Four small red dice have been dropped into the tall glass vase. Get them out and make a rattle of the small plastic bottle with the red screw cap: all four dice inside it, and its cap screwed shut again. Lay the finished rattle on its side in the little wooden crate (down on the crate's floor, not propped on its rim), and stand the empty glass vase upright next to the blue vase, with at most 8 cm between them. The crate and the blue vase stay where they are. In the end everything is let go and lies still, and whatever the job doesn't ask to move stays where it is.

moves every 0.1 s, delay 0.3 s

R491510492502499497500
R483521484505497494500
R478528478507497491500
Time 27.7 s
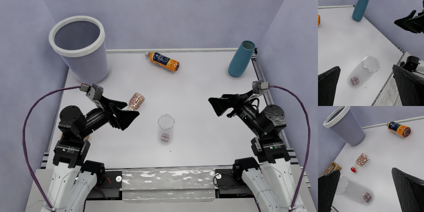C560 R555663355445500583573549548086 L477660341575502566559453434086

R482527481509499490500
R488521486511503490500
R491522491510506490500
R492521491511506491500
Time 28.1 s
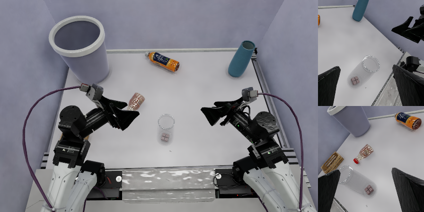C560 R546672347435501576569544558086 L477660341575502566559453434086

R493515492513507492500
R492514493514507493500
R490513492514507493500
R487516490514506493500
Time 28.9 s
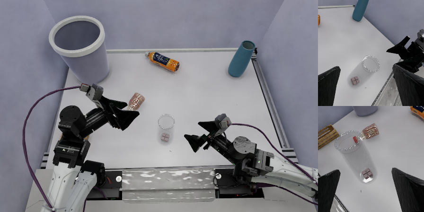C560 R532693331428505569568517571086 L477660341575502566559453434086

R485502501510506503500
R485494510507505508500
R483490515505504511500
R488486513503503512500
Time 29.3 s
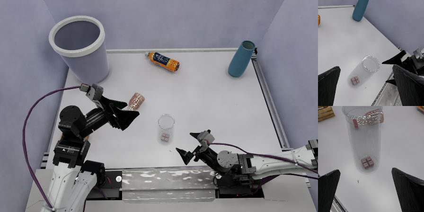C560 R525707326427510568568496573086 L477660341575502566559453434086

R491481508502501512500
R494476501502499512500
R496479500502499510500
R498485500501500507500
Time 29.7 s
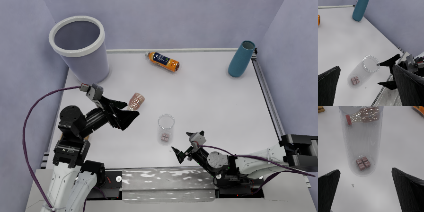C560 R522710330431508572571494570086 L477660341575502566559453434086

R498488500501500505500
R499492500501500503500
R499495500
R499497500
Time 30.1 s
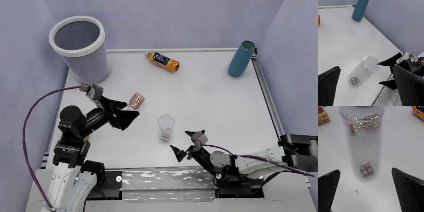C560 R521706330430503571571499570086 L477660341575502566559453434086

hold
hold
hold
R489503510
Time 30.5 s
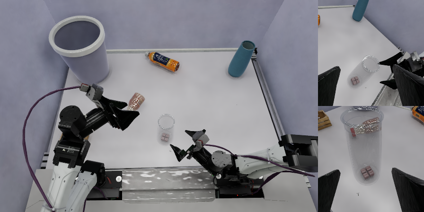C560 R521705330430501572571499570086 L477660341575502566559453434086

R480505519
R470506528
R462502528500498503500
R462496524500496507500
R464490521501495510500
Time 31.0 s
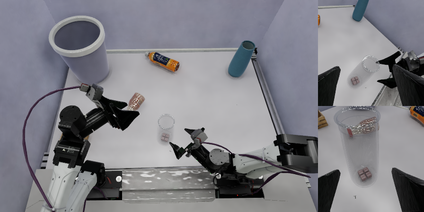C560 R519710335433506574574495567086 L477660341575502566559453434086

R469495517501496509500
R475501516501498507500
R481501513501499506500
R485499510501499506500
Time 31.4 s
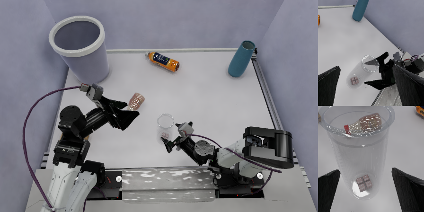C560 R509713342431506572572496570086 L477660341575502566559453434086

R489493507501499507500
R491490504501499506500
R493491503501499505500
R494492502501499505500
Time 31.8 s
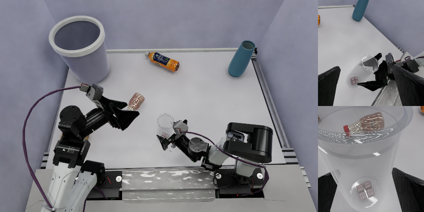C560 R506716345430505572572497570086 L477660341575502566559453434086

R494492503500500504500
R494494503500500504500
R495496503
R498499501
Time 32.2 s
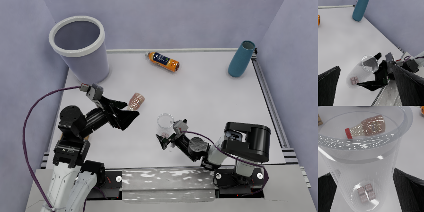C560 R505715345430503571571498570086 L477660341575502566559453434086

R499501500
hold
hold
R498501503
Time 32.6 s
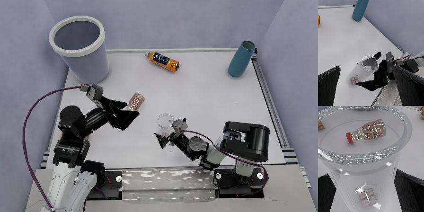C560 R504714346430502571571499570086 L477660341575502566559453434086

R497500506
R495500509
R495500510
R496502506
R498504502
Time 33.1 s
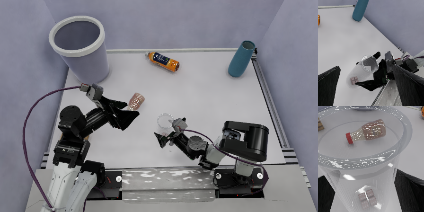C560 R503714347430501572572500570086 L477660341575502566559453434086

R499504499
R499503499
R500503499
R500503499
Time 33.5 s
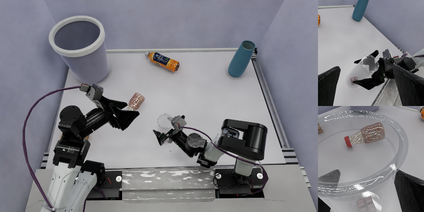C560 R502713349430500572572500570086 L477660341575502566559453434086

R500503499
R500503499
R500503499
R500503500
R500502500
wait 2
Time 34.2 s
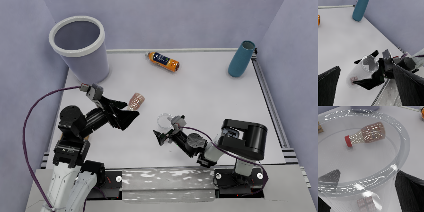C560 R502714349430501571571500570086 L477660341575502566559453434086

hold
hold
hold
R500499500500500500460
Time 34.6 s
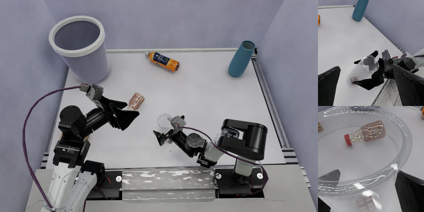C560 R502714349430502571571500570086 L477660341575502566559453434086

R500499500500500500460
R501500500500501500460
R501500501500501500460
R501500501500501500460
R502487502500501498490
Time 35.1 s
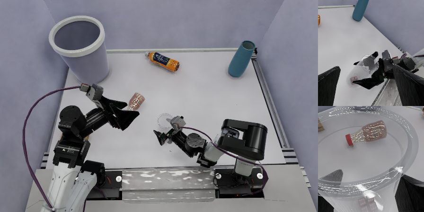C560 R502714348429502571571500571078 L477660341575502566559453434086

R503475502501500496490
R509473506501500485490
R513471511503499478490
R515471518506498472490
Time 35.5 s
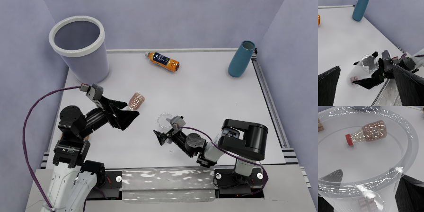C560 R502714348429505570571498571078 L477660341575502566559453434086

R516474520507496467490
R519485520507495462490
R522492520507494459490
R526498521507493458490
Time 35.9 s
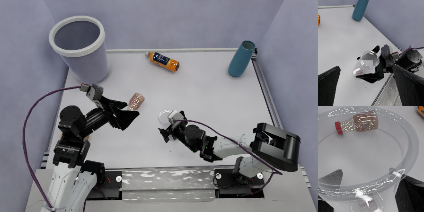C560 R508711352434525571568480571078 L477660341575502566559453434086

R528498524508493459490
R529498528508493460490
R529501531509493459490
R530504534509493458490
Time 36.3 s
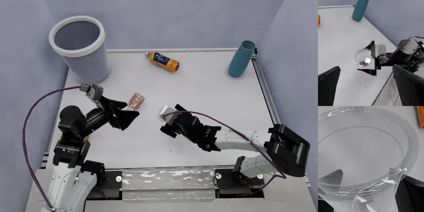C560 R517715357447551568550454574078 L477660341575502566559453434086

R533505535509493457490
R537502539511494457490
R540499542512494456490
R541493544513494456490 L499511509496500507500
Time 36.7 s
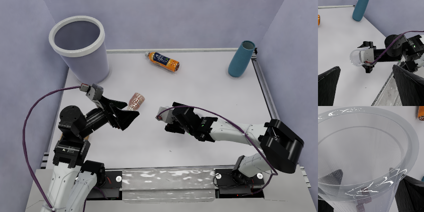C560 R526722364467569564522440577078 L477660341575502566559453434086

R542489545513494455490 L497523518492500514500
R542482544513495455490 L496533526489501520500
R543476544513495455490 L495534528489501523500
R544469543513496455490 L493531527491501524500
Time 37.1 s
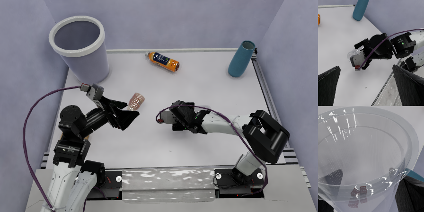C560 R537729372491577564491436576078 L477664342575507566561453436086

R545464543513496455490 L492528525492502524500
R543460540512497455490 L491527525493502525500
R540458537511497456490 L492528525493503525500
R531458531508498459490 L492530524492503526500
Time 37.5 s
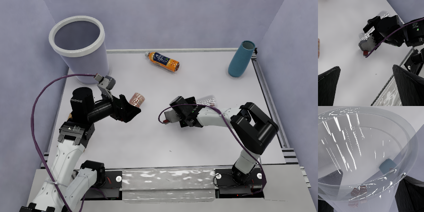C560 R548729382513573567463441572078 L476676352571535561570455444086

R524458526506499461490 L493528524492503525500
R515459520503501465490 L492526526493503525500
R510461513501502467490 L492527526493503525500
R508464507498503468490 L492528526492503525500
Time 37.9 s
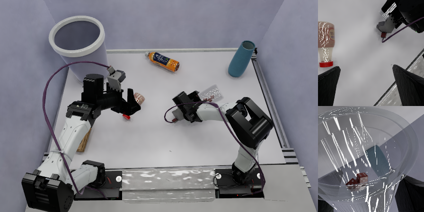C560 R556725390531566569442455568078 L474688361561559553579465449086

R507465502497503468490 L491527526491503525500
R507466499496502467490 L491527527491503525500
R505465497496500467490 L491527527491503525500
R505464496496499467490 L491526524491503524500
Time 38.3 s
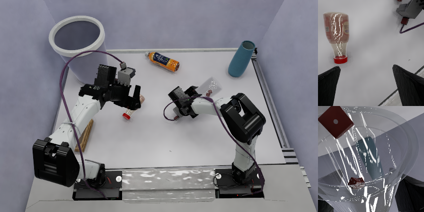C560 R555722394543563565435471570078 L472699369546578543584477451086

R506462497497498466490 L491525523490503523500
R507461498498497466490 L492521519492503520500
R508461498498496465490 L494518515494503517500
R508461499498495464490 L496513508496503512500
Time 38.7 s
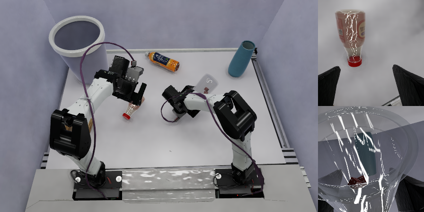C560 R553720394552561560430490571078 L470710378528591532587490452086

R507461501498494464490 L499509505498503508500
R506463502500494469490 L500501504500503504500
R505464502503495475490 L501496503501503502500
R505466502505495479490 L503494503502503501500
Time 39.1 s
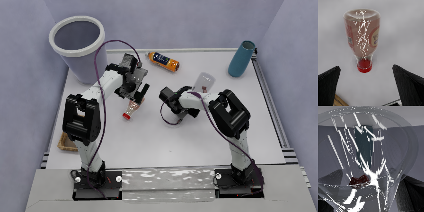C560 R553718393561555557428508569078 L468718381516596525588498452086

R503467503506496482490 L503493503
R502468504506496483490 L503493503
R502469504506496484490 L503493503
R502471504507496485490 L504493503
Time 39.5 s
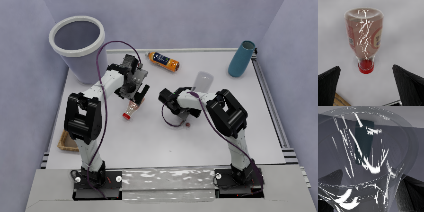C560 R554717392564552557428516567078 L468719382515596524587499451086

R503475504507497487490 L503495502
R503478503507498490490 L501497499
R503482503506499493490 L499500498
R502485503506499495490 L499500498
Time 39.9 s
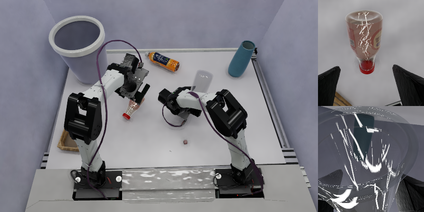C560 R554713393566547558427521565078 L469717383515595526586500450086

R501489502505500497490
R500492502504500499490
R500495501
R500498501
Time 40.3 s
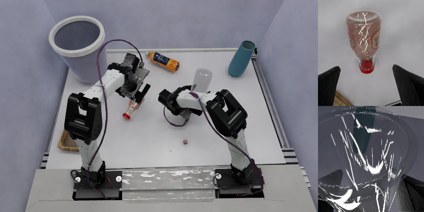C560 R555710393569540561428524565078 L469717382515596525586500449086

hold
hold
hold
R505496505510505511490 L500500500500499500493
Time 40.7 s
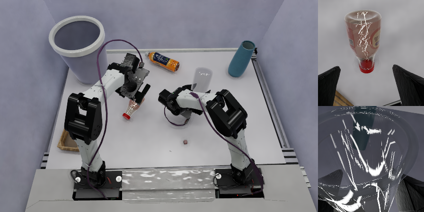C560 R555709393569538561428524565078 L469717382515596525586500449086

R510494510520509520490 L500500500500499500493
R514490514529513528490 L500500500500499500495
R517488516534515533490
R519486517536516535490
R518487516537516536490
R516490516537516536490
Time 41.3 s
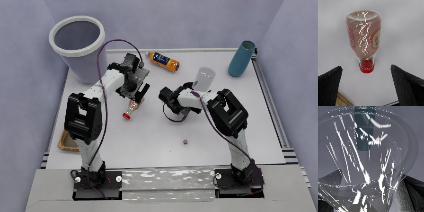C560 R557708396568539563432500573078 L468717382514596525586500449080

R516492516537515536490
R515493516537515536490
R515493517537514537490
R515494518538513538490
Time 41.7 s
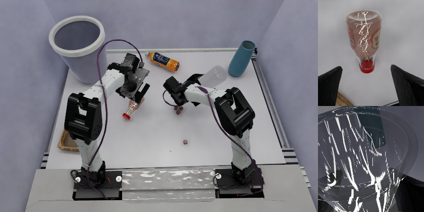C560 R563704401567538564450458576078 L468717382514596525586500449080

R514496519538512538490
R513499519538511538490
R513504519537510538490
R512507520537508538490
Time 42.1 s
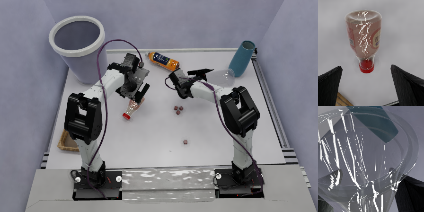C560 R569700405566534566479423560078 L468717382514596525586500450080

R511508521538507538490
R510508523539505538490
R508506525540504539490
R506506527542503539490
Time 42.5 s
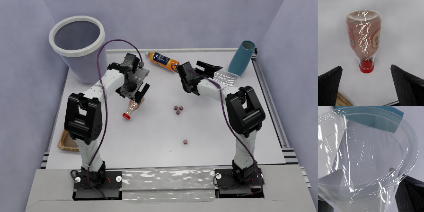C560 R575699409567530568511406531078 L468717382514596525586500450080

R506505528543502539490
R505505529544501538490
R505505530545500537490
R504503532547499537490
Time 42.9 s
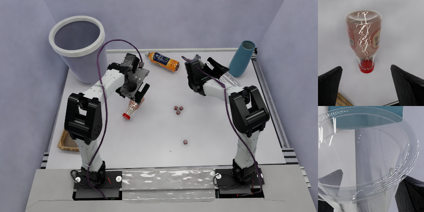C560 R581702412568525569538408495078 L468717382514596525586500450080

R504503533548499537490
R503504534549498536490 L502506505
R503506535548498535490 L503512510
R502511535546497533490 L505520514
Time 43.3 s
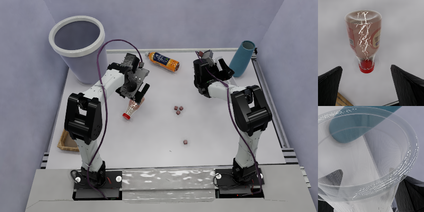C560 R587704416570518569558430459078 L468717382514596525586500450080

R501516534544496531490 L506527516
R498521529536494525490 L507532517
R495522525529493520490 L508534517
R491521521522491514490 L508535516
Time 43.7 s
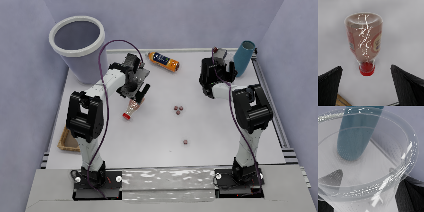C560 R592704421573510567566468432078 L469721384514596524586500450080

R490520518517490511490 L507536513
R490519515513490508490 L506534509
R491517514511489506490 L504532505
R491512514510489505490 L502524502
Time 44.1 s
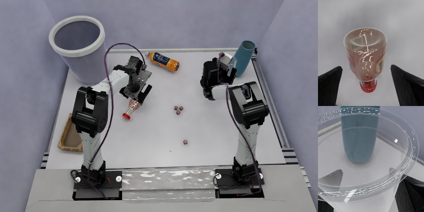C560 R593711424575508566567487426078 L471729389514596525586500450080

R491508513510489505490 L501518500
R490507513508489504490 L500513498
R490506513508489504490 L499511497
R491506513507489504490 L499512496
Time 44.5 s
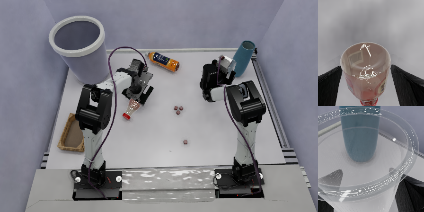C560 R593714424575507566566491426078 L472734391515595526586500450080

R490507513507489504490 L498512495
R490506513506489504490 L498511495
R490505513505489503490 L499507497
R490505512503489502490 L500503499
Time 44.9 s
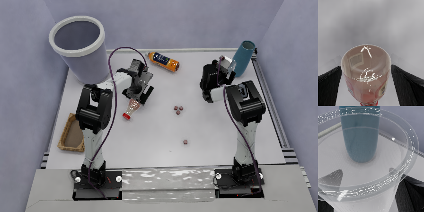C560 R593714424575506566566493426078 L472735391515595526586501450080

R490505511502490502490
R490504510500491501490
R491504508499492501490
R492504506498494500490
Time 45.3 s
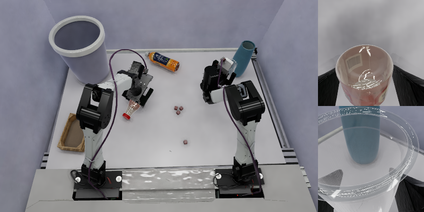C560 R593714425573504568568499427078 L472737390514596525586500450080

R494504504498495500490
R496504502498497500490
R497504501
R498504500
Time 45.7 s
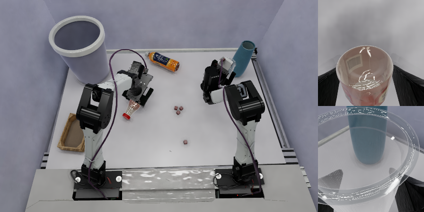C560 R591714427569504572572499431078 L472737390514596525586500450080

R499504499
R499504499
R499504499
R499504499
R500503499
R500503499
R500503499
R500503499
R500503499
R500503499498500500514 L500499500500501500495
R500503499499500500510 L500499500500501500495
R500503499499500500509 L500499500500501500494
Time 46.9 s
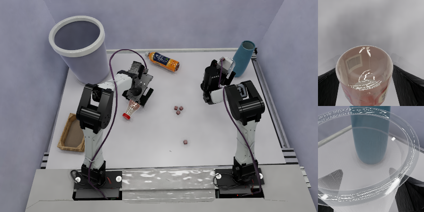C560 R591714427569504573573499431078 L472737390514596525586500450080

R502498499 L500499500500500500494
R504494498502503499500 L500499500500500500495
R504494498502503499500 L500500500500500500494
R504494498502503499500 L500499500500500500494
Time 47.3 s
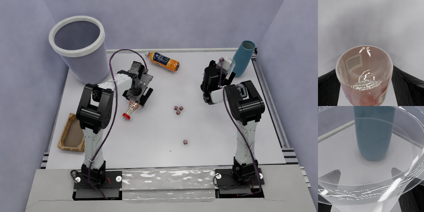C560 R590717428566507575575498434085 L472737390514596525586500450073

R503494498502503499500 L500499500500501500494
R503494498502503499500 L500499500500500500494
R503495499502503499500 L500499500500500500494
R502496499 L500500500500500500494
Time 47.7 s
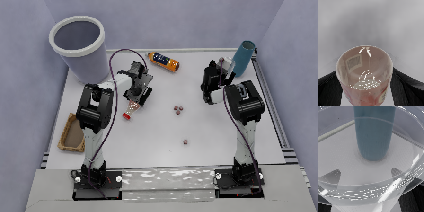C560 R590716428566507574575498433085 L472737390514596525586500450065

R501498500 L500499500500500500494
L500499500500500500495
L500499500500500500495
R500486501 L500489500499500500507
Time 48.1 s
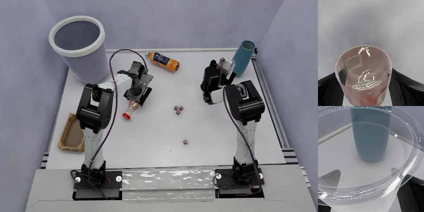C560 R591715427569505573573499431085 L472737390514596525586500450061

R499473501 L501478499498499500500
R499455501 L503472497494495499500
R498437502 L507468498492491497500
R498418503503499501500 L511473493487486496500
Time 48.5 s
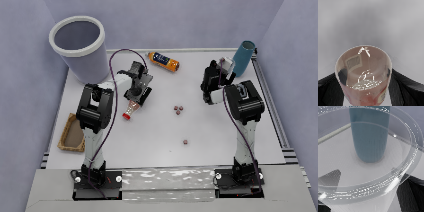C560 R591716427569505572572497431085 L472737389514596523586500450060

R497410503504499502500 L513483485481482495500
R489421491 L513494478475479495500
R480435479 L514499473471477494500
R464456463492496506500 L514498472470476494500
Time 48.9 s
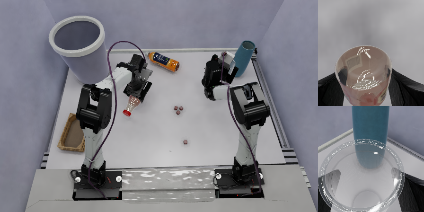C560 R591699428569504572573499431085 L474726390514597520591495458060

R448467454488492511500 L514494473471475494500
R438475446484489520500 L514491475471475494500
R437483440480488526500 L513490475471474494500
R437494434475487529500 L514490475471474494500
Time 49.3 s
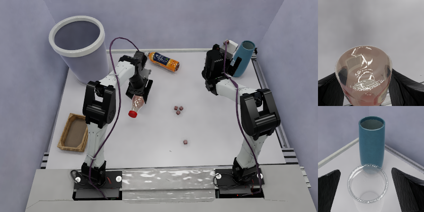C560 R581684421565509575575498434085 L478726385517599499596483479060

R432505427470485532500 L512490475470474494500
R428509420467483534500 L512488477470474494500
R423506413466482536500 L513488479470474493500
R426504412466484536500 L514487479470473493500
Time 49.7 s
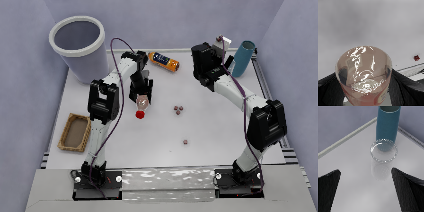C560 R562678410551531580583506444085 L483724380523596482597477504060

R434505415466486534500 L515486479470473493500
R437504418466487533500 L516485481470473493500
R435502421467486532500 L516486480470473493500
R433502425468486531500 L515489479468473494500
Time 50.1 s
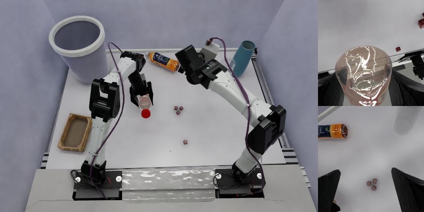C560 R537677389519564575589521460085 L487721375534588467592476530060

R433502429470486529500 L515489478467473494500
R442506442473489525500 L516484481468473493500
R450508453477491521500 L516481483469473493500
R464512471483495515500 L512481491478479494500
